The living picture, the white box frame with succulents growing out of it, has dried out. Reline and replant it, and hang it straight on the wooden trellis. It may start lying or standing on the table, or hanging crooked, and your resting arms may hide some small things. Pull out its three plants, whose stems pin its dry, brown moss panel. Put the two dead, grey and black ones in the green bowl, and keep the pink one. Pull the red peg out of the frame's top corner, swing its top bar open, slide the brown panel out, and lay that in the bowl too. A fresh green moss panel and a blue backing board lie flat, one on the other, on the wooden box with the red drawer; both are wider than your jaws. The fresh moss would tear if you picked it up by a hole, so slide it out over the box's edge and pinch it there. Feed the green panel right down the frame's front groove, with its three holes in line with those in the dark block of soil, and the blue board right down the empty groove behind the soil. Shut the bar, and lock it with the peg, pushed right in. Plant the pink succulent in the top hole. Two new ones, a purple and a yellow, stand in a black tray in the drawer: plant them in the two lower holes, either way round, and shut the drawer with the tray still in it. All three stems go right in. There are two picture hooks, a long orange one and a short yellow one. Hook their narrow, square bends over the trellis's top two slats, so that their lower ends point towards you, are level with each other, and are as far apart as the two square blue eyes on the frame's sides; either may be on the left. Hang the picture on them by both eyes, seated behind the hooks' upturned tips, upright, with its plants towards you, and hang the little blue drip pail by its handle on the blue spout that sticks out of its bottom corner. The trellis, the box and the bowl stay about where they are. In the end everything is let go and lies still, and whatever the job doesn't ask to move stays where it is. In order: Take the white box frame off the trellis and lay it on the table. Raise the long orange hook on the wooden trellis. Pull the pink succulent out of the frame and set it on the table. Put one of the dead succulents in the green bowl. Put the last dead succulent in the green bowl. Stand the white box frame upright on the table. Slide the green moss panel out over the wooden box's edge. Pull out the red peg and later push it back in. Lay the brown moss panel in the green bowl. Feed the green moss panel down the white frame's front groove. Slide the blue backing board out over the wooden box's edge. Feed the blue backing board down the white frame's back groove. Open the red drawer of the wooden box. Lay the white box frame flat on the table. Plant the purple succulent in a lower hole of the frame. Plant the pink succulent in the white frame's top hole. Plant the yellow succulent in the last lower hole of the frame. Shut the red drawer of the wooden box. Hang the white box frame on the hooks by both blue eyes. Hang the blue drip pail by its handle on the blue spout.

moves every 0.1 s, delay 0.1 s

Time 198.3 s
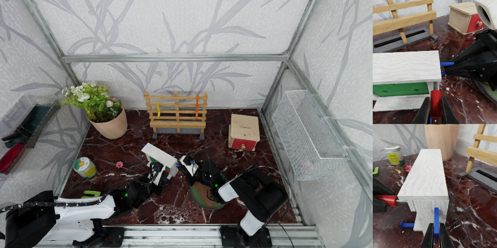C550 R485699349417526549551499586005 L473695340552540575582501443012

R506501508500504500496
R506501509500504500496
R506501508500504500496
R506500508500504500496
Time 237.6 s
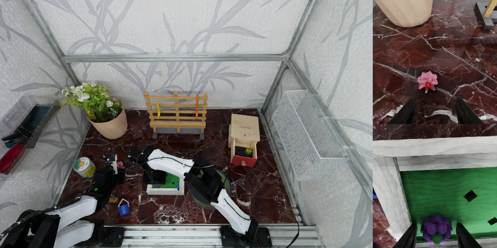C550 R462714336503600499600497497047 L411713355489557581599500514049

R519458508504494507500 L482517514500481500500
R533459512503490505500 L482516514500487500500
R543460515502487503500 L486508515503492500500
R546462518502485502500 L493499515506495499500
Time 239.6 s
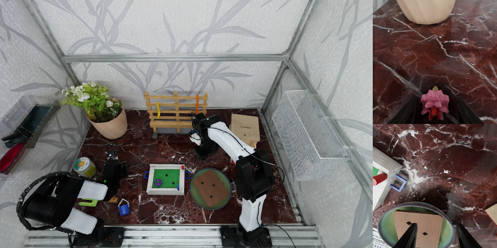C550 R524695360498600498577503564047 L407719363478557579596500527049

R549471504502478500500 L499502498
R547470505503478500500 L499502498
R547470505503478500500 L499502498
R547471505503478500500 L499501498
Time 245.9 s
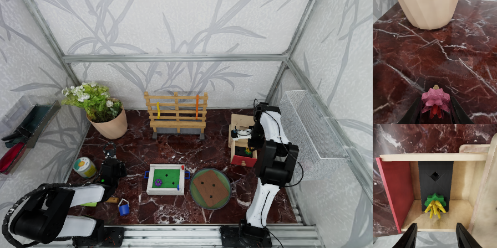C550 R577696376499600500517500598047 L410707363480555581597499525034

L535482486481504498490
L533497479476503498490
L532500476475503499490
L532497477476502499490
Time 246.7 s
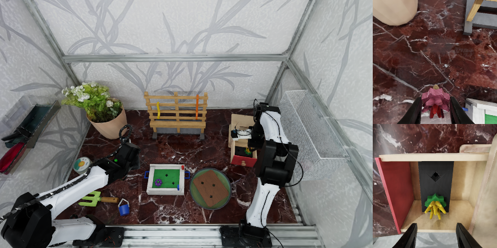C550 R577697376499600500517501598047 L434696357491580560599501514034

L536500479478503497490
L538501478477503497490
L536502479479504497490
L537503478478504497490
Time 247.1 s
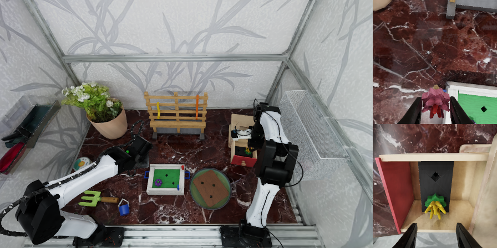C550 R577697376499600500517501598047 L445694354496588548600500509034

L538504478477504497490
L536504480479503497490
L538506479478504497490
L536506477478504498490
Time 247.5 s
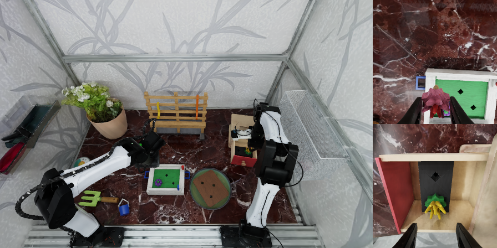C550 R577697376499600500517501598047 L458693351501595531600497504034

L535506479479504498490
L529512481481503500490
L521516482482502501490
L516518485484501502490
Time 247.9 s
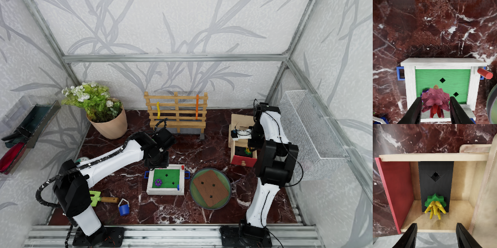C550 R577697376499600500517501598047 L467695348503598518600496501034

L510514487487500502490
L507512489490500502490
L505511491491500503490
L504512493492500503490
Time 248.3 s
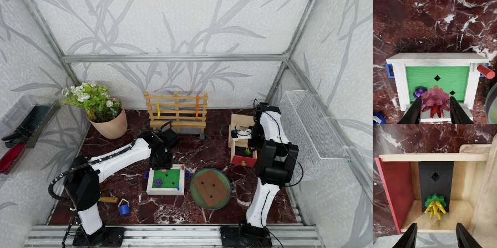C550 R577697376499600500517501598047 L469698347502599511600498500034

L504513493492500503490
L503511492493500503490
L503510493494499503490
L503511494494499503490
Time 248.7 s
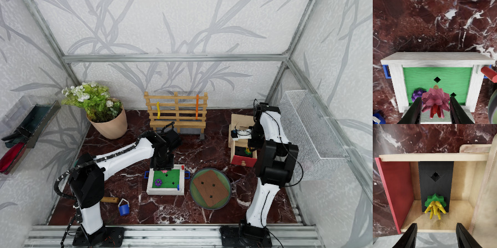C550 R577697376499600500517501598047 L470701347500600508600500500034

L503510494494499503490
L502509494494500502490
L502506494495500502490
L502504494495500501490
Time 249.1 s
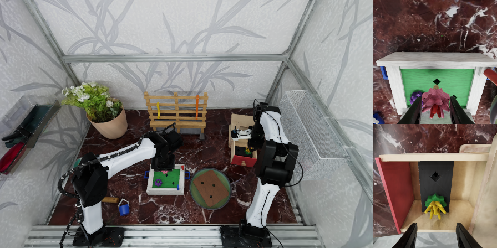C550 R577697376499600500517501598047 L470702347499600507600501501034

L502504494495500501490
L502504494495500501490
L501504495496500501490
L500503495497500501490
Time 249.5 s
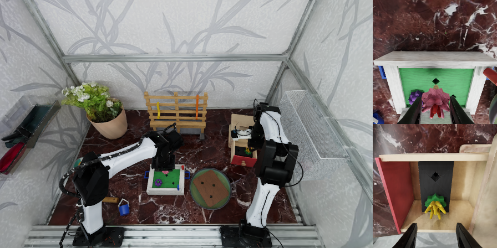C550 R577697376499600500517501598047 L471703346499600504600501501034

L500501497
hold
hold
hold
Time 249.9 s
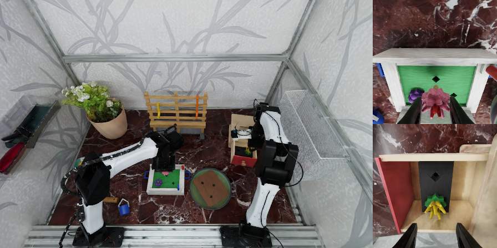C550 R577697376499600500517501598047 L471703345498600503600502500034

hold
L500503501500500501490
L500506501499500502490
L500507501
L500507500
L500507500499500502490
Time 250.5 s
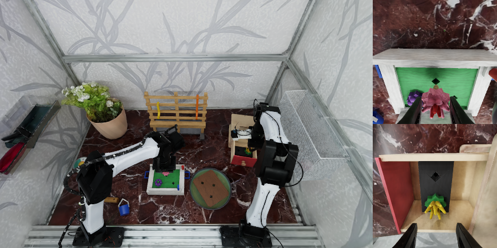C550 R577697376499600500517501598047 L471705345497600501600503501034

L500505500
L500504501
hold
hold
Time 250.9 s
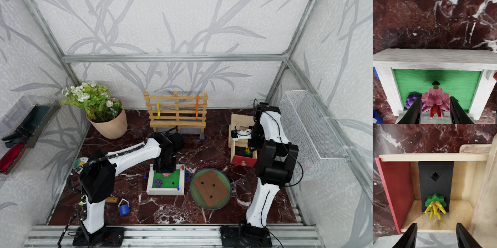C550 R577697376499600500517501598047 L471707345496600500600504501034

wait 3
L499502500
L500505500500500501490
L500509501499500502490
L500512501498500503490
L500513501498500503490
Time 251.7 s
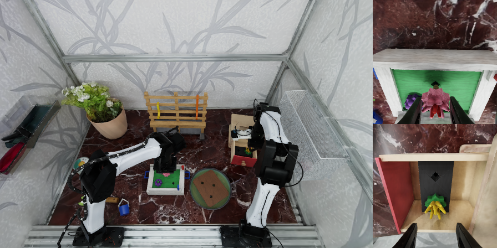C550 R577697376499600500517501598047 L471708345494600499600506500034

L500511502
L500510501499500502490
L501507501
L500509501499500502490
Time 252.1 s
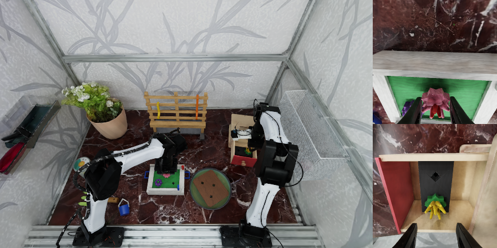C550 R577697376499600500517501598047 L471712345492600497600508500034

L500509501
L500508501499500501490
L500505501
L500505501
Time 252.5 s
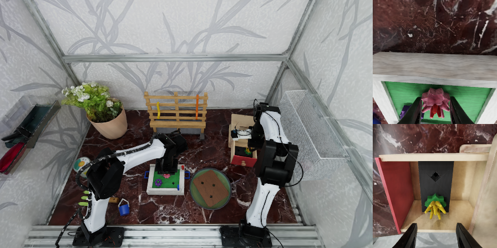C550 R577697376499600500517501598047 L471712345491600496600509500034

L500505501
L500505501
L500505501
L500505501
L500505501
L500505501
L500504501
L500504501
L500504501
L500504500
L500504500
R500506500 L500504500
R500513500 L500504500
R500519500 L500504500
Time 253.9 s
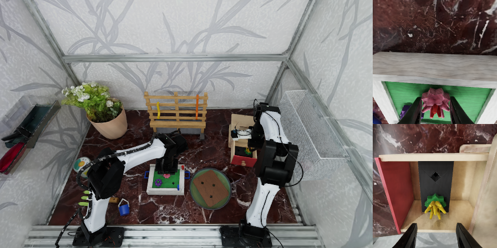C550 R577698375498600499517501598047 L471712345491600496600509500034

R500521500 L500504500
R500518502 L500504500
R500514503 L500504500
R500512504 L500504500
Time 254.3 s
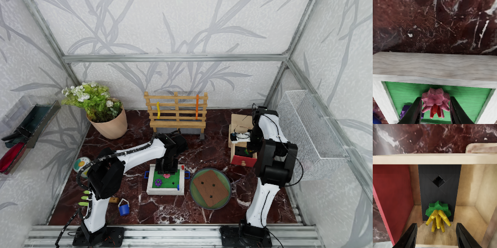C550 R577703375498600499517502598047 L471712345491600496600509500034

R501511503 L499504500
R501512502 L499504500
R500511501 L499504500
R500511501 L499504500
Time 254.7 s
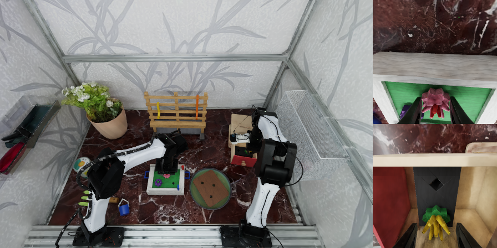C550 R577705375499600499517501598047 L471712345491600496600509500034

R500511501 L499504500
R500509500 L500504499
R500507500 L500504499
R500505500 L499504500
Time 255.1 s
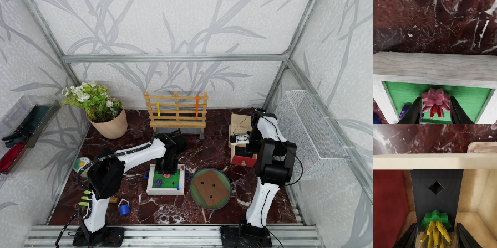C550 R577707375499600500517500598047 L471712345491600496600509500034

R500504500 L499504500
R499504499 L499504500
R499504499 L499504500
R499503499 L499504500
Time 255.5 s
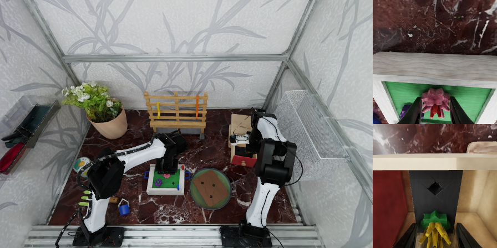C550 R577707375499600500517501598047 L471712345491600496600509500034

L499504499
L499504499
L500504499
L499504500
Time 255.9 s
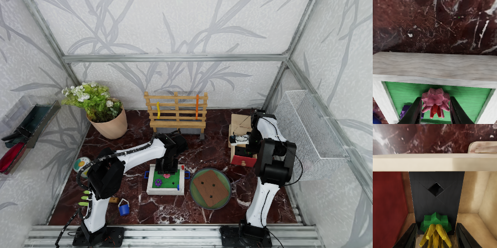C550 R577708375499600500517500598047 L471712345491600496600509500034

L499504500
L499504500
R500501500500500500460 L499504500499500501514
R500500500500500500460 L499504500499500501514
R500500500500500500464 L499504499499500501513
R500500500500500500464 L499500498
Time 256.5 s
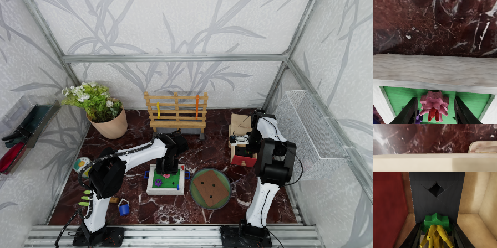C550 R577708375499600500517501598036 L471713346491599496600509500046

R500500500500500500464
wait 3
L500494499501500498500
L499488499503500497500
R500492500 L499478499505500495500
R500485500 L499468499506500493500
R500472500 L500464499507500493500
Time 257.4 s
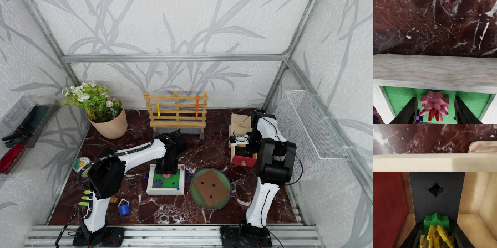C550 R577707375499600499517501598036 L471713346492600497600508500046

R501461501 L500461499507500493500
R498452501 L493465501506498494500
R495448497 L485470502504496496500
R493448493498501500490 L479474503503494497500
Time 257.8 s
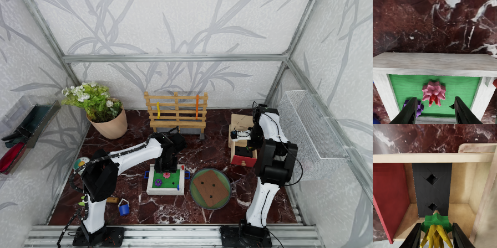C550 R578696377499600501517499598036 L471708346496600501600504501046

R481458486497507501490 L469472508503490497500
R469470480497512502490 L460469509503487498500
R460480475496515503490 L457466510503486498500
R458478475499517503490 L455466508502486498500
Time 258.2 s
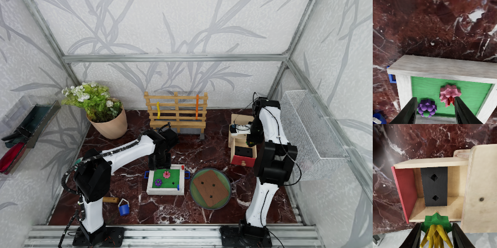C550 R570689374498600497526504596036 L460704351497600502599503515046

R459472477502519502490 L455467507502486498500
R460471478504520502490 L453468505501486499500
R460474479503521503490 L453468504501486499500
R460478479503521503490 L454468503501486499500
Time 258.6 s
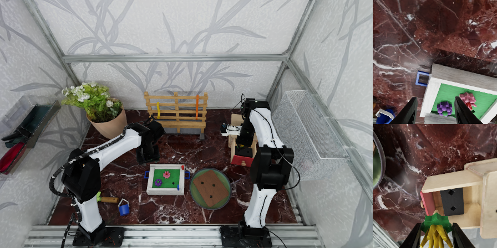C550 R559685369497600497540504592036 L448700356497600501596503528046

R460480479502522503490 L455468503502486499500
R458482479503522503490 L459468503502487499500
R457482479503523504490 L462467503503488499500
R461482481504522504490 L468467503503490499500
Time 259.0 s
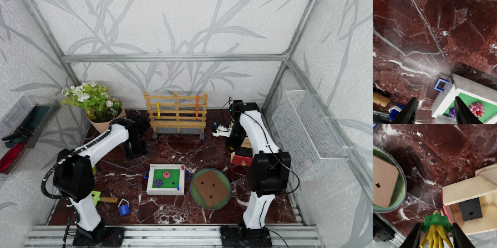C550 R545683362496600496557505582036 L434697360496600498590505544046

R461484482504522504490 L475468502504493498500
R460486483504523504490 L481470500504495498500
R461487484505522504490 L486472498504497499500
R460489485505522504490 L491473497504498499500
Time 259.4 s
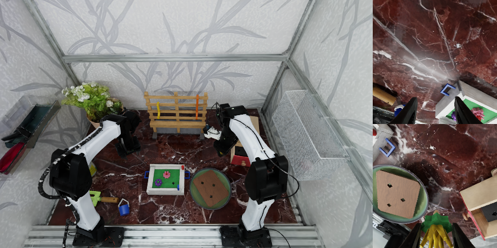C550 R533683356495600496571506570036 L428695362496600498586505550046

R460490485506523505490 L495474496504499499500
R462491487506522505490 L496476495504500499500
R461493487506522505490 L496477495504500499500
R459494488506523505490 L496478496505500498500
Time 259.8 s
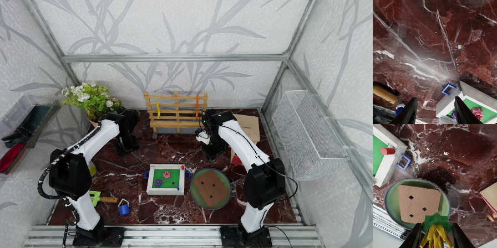C550 R522684351495600497581506558036 L428694362496600498586505551046

R461495488506522505490 L496477496505500498500
R460496488506523506490 L497479497504500499500
R460497489506523506490 L499486497
R461497490506522506490 L500495499
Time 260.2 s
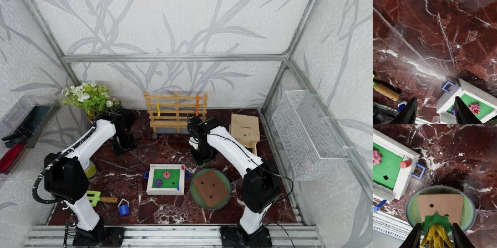C550 R510687346495600498590506543036 L427688361497600502586501551046

R460498490506522506490
R460502490506523506490 L500502499
R461504491506523506490 L501502500
R460507491505523505490 L501502500
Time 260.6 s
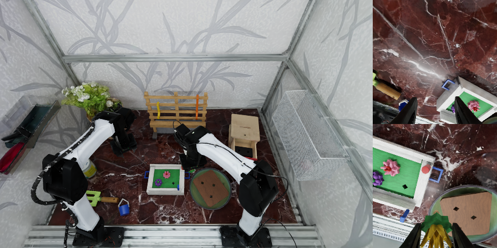C550 R498690340492600501596507526036 L427688361497600502586502551046

R459509493505523505490
R460512495504522504490
R466515497503519502490 L500502500
R474515500503516501490
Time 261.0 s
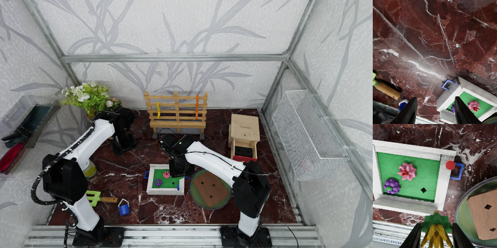C550 R486696334492600502599508507036 L427688361497600502586502551046

R479512503503513500490
R484507505504510501490
R487505506504506501490
R489503507504504501490
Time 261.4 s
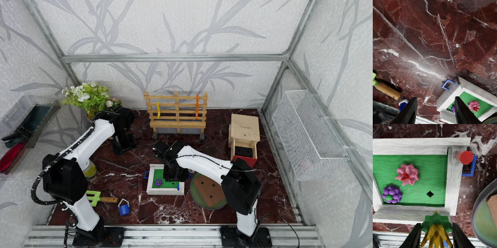C550 R483701333494600501600506498036 L427688361497600502586502551046

R491503507504503500490
R492503507503502500490
R492500507504501500490
R492499507504500501490
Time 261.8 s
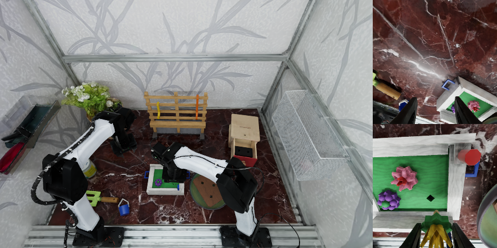C550 R483704333497600500600503496036 L427688361497600502586502551046

R491499507504500501490
R491499508504500501490
R492497507504500501490
R492494507505500502490
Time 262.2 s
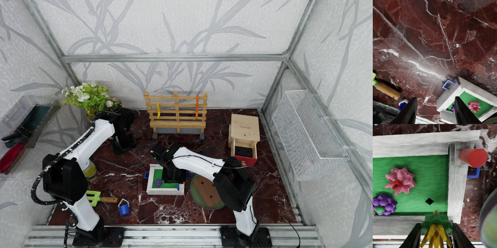C550 R483707333499600498600501496036 L427688361497600502586502551046

R491491508505500502490
R491490508505499502490
R492490507505499502490
R493491506505499502490
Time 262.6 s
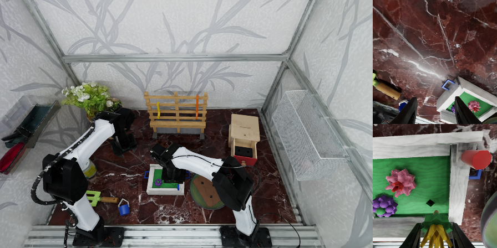C550 R482706334498600500600502496036 L427688361497600502586502551046

R495493505504499502490
R496494504503500502490
R497495504
R498496503
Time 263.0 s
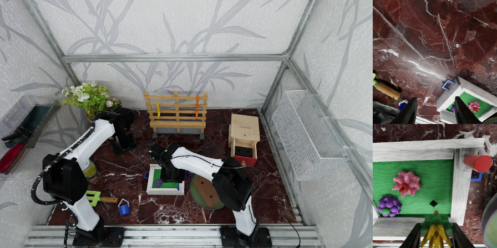C550 R481705335498600502600502496036 L427688361497600502586502551046

R499496501
R499497500
R500497500
R500497500
R500497500
R500497500
R500497499
R501498499
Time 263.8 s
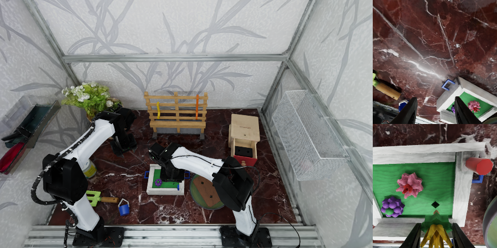C550 R481705335497600503600503496036 L427688361497600502586502551046

R501499499
R501500499
R501502499
R501502499
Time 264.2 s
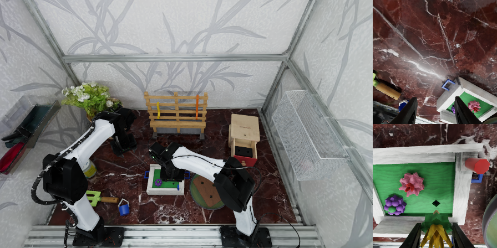C550 R480704336496600504600504496036 L427688361497600502586502551046

R501502499
R500505499499500498490
R500508500
R499511500498500497490
R498513500497500496490
R498516500497499496490
R498516500497499496490
R499514499497499496490
R499511499498499497490
R499510500498499497490
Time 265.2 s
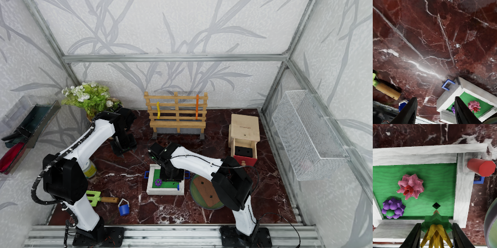C550 R480705336497600503600503496036 L427688361497600502586502551046

R499510499498499497490
R499510499498499497490
R500509499498499498490
R501505499
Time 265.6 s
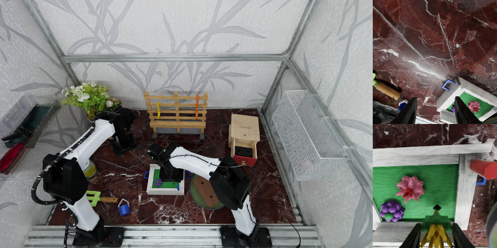C550 R480708336499600501600501496036 L427688361497600502586502551046

hold
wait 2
R499503500499500499490
R499506500
R499509500499500498490
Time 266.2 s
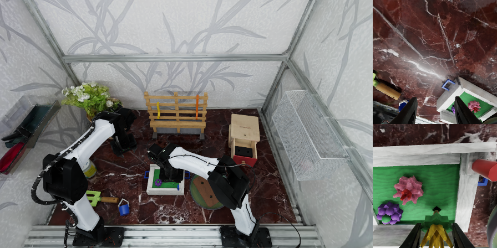C550 R480708336500600501600500496036 L427688361497600502586502551046

R500511499498500498490
R500511500498500497490
R499511500498500498490
R498510500499500498490
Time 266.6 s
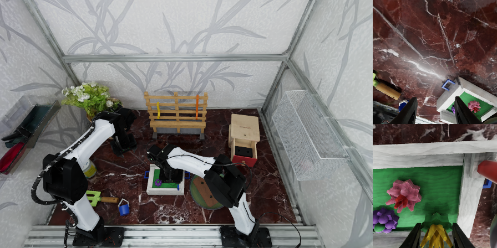C550 R480712336503600499600497496036 L427688361497600502586502551046

R499507500
R498507501499500499490
R498508501
R498507501499500499490
